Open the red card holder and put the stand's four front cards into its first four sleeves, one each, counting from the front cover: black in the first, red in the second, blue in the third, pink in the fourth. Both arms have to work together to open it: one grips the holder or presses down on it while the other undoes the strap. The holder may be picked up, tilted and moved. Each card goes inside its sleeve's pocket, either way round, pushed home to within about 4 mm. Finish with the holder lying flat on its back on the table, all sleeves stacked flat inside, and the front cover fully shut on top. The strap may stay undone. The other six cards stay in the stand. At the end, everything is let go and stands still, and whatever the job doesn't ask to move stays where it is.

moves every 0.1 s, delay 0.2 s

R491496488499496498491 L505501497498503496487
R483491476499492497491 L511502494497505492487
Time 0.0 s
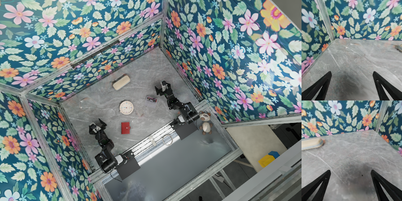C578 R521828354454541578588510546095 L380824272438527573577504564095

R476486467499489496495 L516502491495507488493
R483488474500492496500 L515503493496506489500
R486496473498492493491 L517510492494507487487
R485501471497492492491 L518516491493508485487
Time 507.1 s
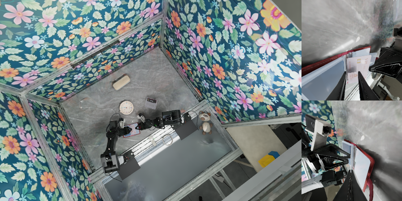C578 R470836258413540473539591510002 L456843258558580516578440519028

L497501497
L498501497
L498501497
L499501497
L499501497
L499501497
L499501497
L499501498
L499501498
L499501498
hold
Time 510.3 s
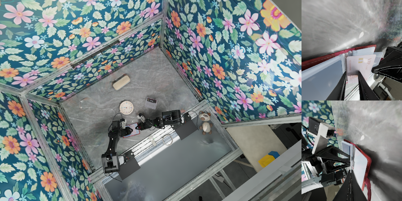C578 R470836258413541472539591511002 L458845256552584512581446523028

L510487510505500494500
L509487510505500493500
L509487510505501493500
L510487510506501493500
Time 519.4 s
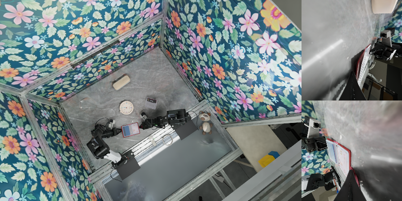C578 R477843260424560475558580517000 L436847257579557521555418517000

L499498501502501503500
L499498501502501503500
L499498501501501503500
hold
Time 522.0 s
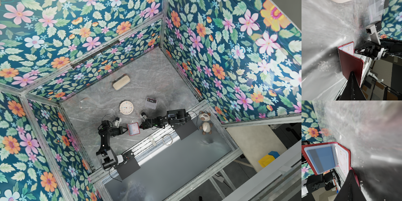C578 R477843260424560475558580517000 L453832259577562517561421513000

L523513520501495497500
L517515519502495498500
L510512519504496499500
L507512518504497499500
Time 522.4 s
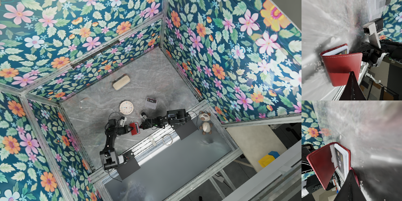C578 R477843260424560475558580517000 L463834261578560516558420516000

L505512515504498499500
L504513512503498499500
L503512511503498499500
L502509510503499499500
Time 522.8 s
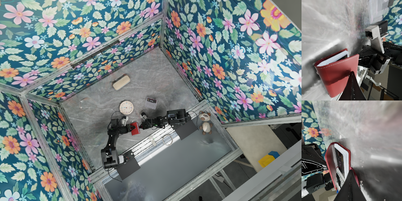C578 R477843260424560475558580517000 L466838263578560519558420517000

L501508510503499500500
L501508509
L501509508
L501510507
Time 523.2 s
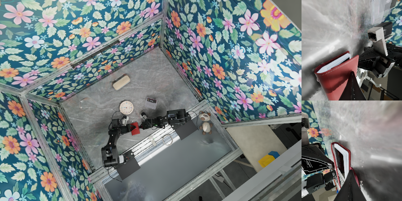C578 R477843260424560475558580517000 L467840264578559520557420517000

L500509507
L500506507
L499505507
L499504506
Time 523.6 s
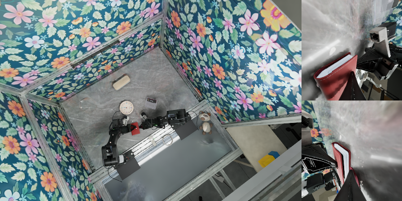C578 R477843260424560475558580517000 L467841264578559520557420517000

L499504506
L499504506
L499503505
L500501504
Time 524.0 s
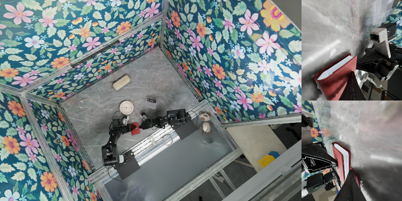C578 R477843260424560475558580517000 L467842265578559520557420517000

L500500503
L500500503
hold
hold
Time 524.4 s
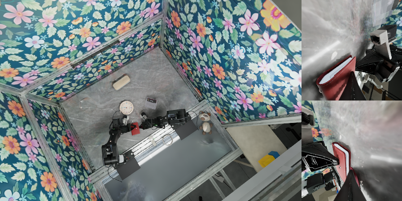C578 R477843260424560475558580517000 L467843266578559521557419515000

hold
R502493500 L500492500
R505486501 L500484499
R510473503500500500532 L485472495500500500532
R514461504500500501532 L471462492501500500532
R516453505500500502540 L459456489502501500540
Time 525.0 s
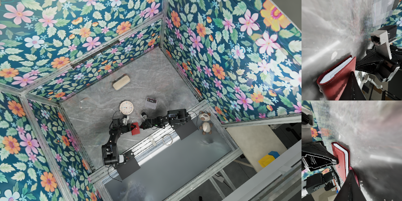C578 R478842260425562476560579517006 L467842266578559521557420516006

R519454505500500501533 L457456482500502499533
R518454505500500502540 L462457474498505498540
R517453504500500502539 L465457470498506498538
R507462502500499503524 L480469474498506497524
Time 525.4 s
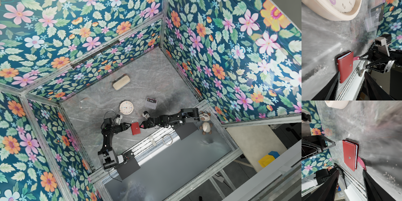C578 R484830262426563476560578516064 L453831267575560526558420516064

R499470501500499505509 L495482477497506497509
R494480500499499505500 L506493481496506497500
R492481499499499506500 L507495486496504497500
R489478498499499508500 L505496491497503498500
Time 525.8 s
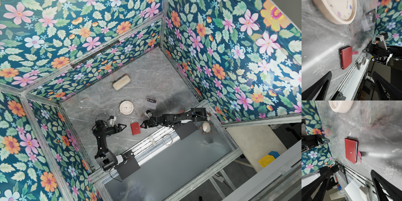C578 R489825263428566477564575517095 L444822263576560525559420514095

R487476498499499510500 L504496493497502498500
R488476498499499510500 L503496495
R490479499499499509500 L502497497
R492484499499500507500 L500497499
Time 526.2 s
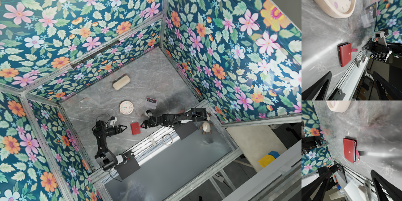C578 R489824263429566477564575517095 L445822260577559521558420515095

R494490500500500504500
R497497500
hold
hold
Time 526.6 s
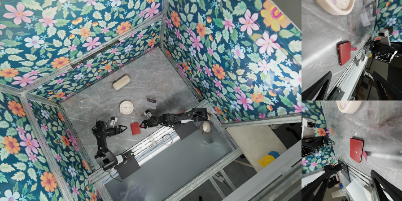C578 R487820263425561476559579517095 L446821260578559520557419515095

R501502500
R501502500
R501502500
R501502500
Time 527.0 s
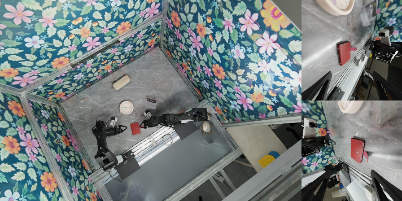C578 R487819263424560476558580517095 L446821260578559520557419515095

R501502501
R501502501
R501502501
R501502500
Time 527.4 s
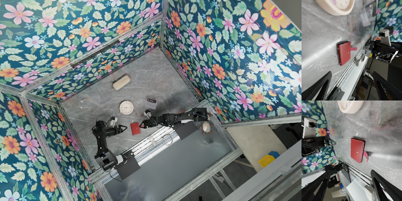C578 R487819263424560476558580517095 L446821260578559520557419515095

R501502500
hold
R501502501
R501502500
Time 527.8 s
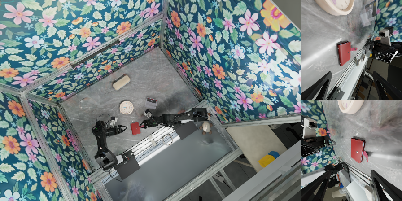C578 R487819263424560476558580517095 L446821260578559520557419515095

hold
hold
hold
hold
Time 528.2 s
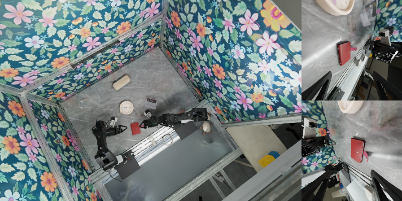C578 R487819263424560476558580517095 L446821260578559520557419515095

done
